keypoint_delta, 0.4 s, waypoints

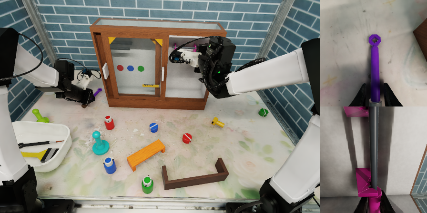R 165 255 605, 1 -1 100, 1 -100 -1, 18. L -315 507 597, 17 77 61, 96 0 -26, 29. Camera 522, 2 68 74, 100 -3 0

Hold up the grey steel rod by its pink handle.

R500488499499474503502483497 L497476490503503495494503498
